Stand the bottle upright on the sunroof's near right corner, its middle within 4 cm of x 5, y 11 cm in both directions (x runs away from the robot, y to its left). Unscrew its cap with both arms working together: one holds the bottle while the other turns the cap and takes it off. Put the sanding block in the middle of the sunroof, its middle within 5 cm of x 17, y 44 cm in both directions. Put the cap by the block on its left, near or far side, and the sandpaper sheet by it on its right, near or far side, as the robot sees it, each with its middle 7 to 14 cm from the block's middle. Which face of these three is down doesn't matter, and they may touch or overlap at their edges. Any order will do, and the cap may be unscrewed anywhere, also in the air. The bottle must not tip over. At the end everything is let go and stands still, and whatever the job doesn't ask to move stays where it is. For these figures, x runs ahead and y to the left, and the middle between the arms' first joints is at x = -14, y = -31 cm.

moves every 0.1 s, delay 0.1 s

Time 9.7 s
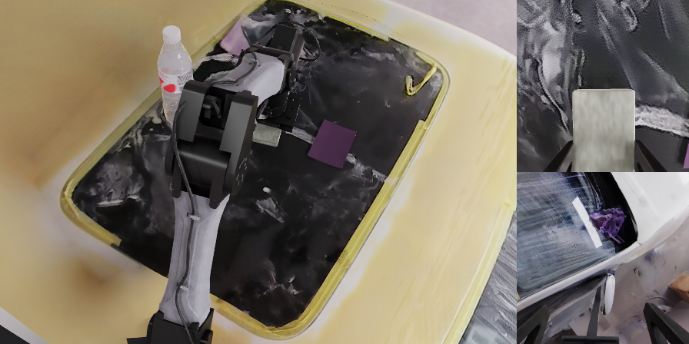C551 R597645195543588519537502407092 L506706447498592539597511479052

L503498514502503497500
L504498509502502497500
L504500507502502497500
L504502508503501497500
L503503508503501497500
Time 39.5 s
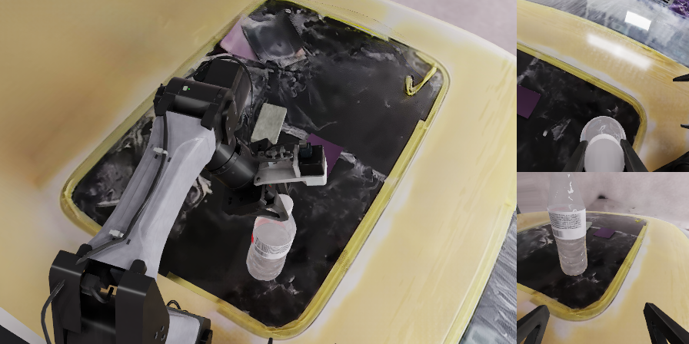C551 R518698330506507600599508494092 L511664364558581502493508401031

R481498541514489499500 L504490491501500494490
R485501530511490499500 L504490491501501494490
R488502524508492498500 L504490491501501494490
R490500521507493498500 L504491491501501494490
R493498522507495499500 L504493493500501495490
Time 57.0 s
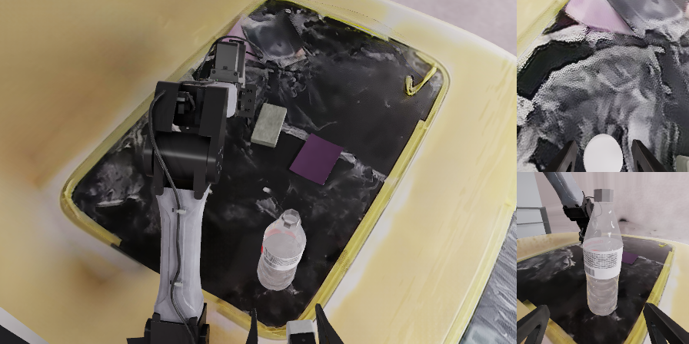C551 R512690339490490599599508510091 L487707467502570572600505493053

L497465475
L497454470
L498443474
L499439484505500500500
L499443489507500499500
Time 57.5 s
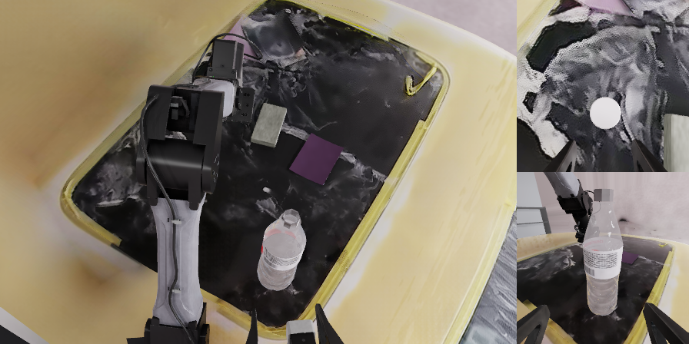C551 R512690339490490599599508510091 L486702458501575566600506492053

L499457494506500500500
L500467496505500500500
L500472500505500500500
L500471501506500499500
L501469503507500499500
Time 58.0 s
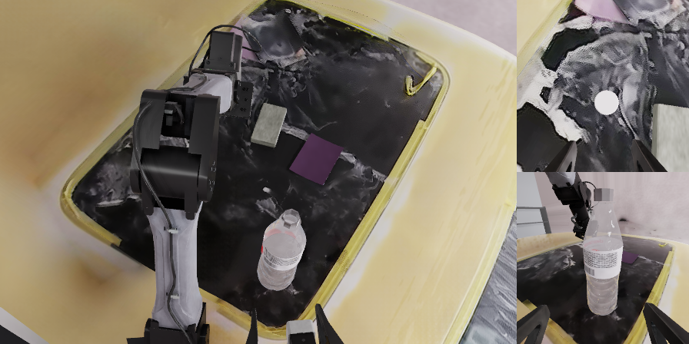C551 R512690339490490599599508510091 L485698455501575566600506492053

L501469503507500499500
L501470504507500499500
L501477504506500500500
L501487504503500500500
L501495504
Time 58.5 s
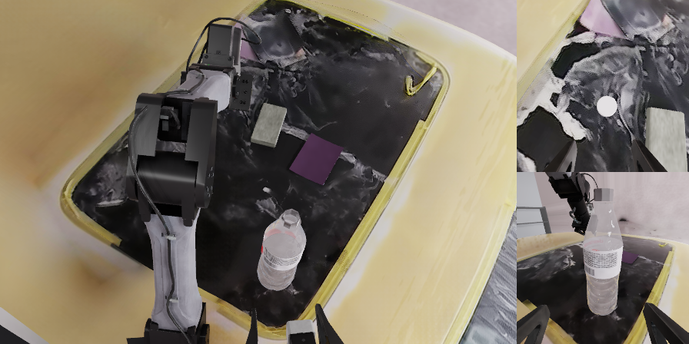C551 R512690339490490599599508510091 L485691455501572570600506493053

L501497504
L501497503
L500499503
hold
hold
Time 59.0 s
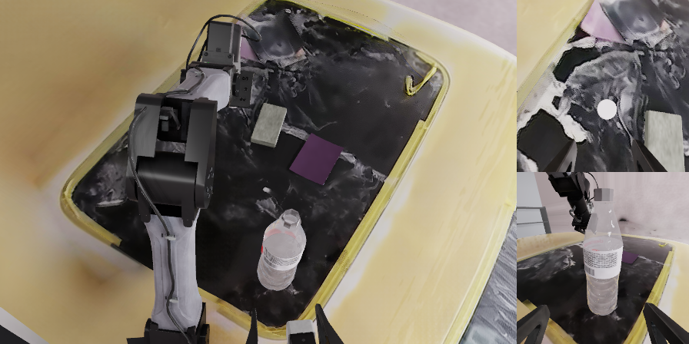C551 R512690339490490599599508510091 L485689456501571570600506493053

L500503500
L500503500
L500504500
L500503500
L500503500
L500503500
L500503500
L500503500
L501503500
L500503500
L500503500
L500503500
L500503500
L500503500
L500502500
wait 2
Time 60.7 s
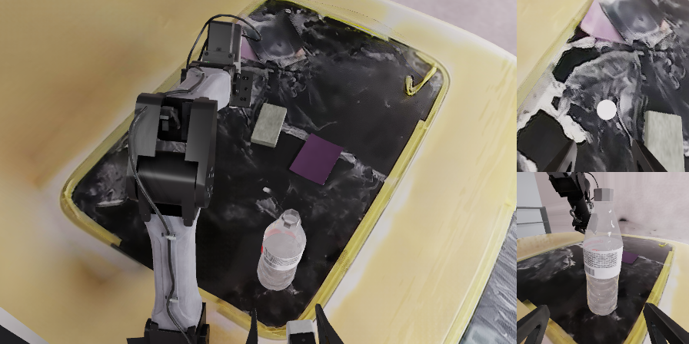C551 R512690339490490599599508510091 L486689456501571570600506493053

hold
hold
hold
hold
hold
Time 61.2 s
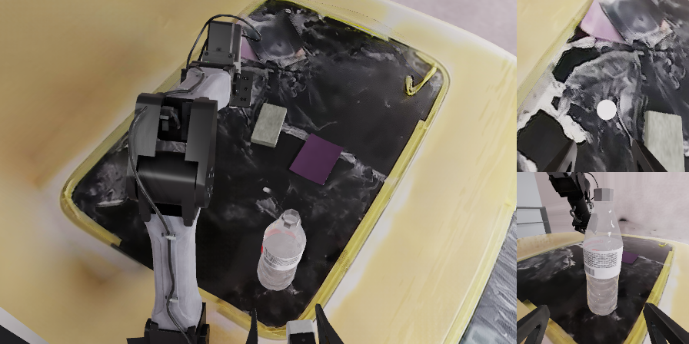C551 R512690339490490599599508510091 L486689456501571570600506493053

done
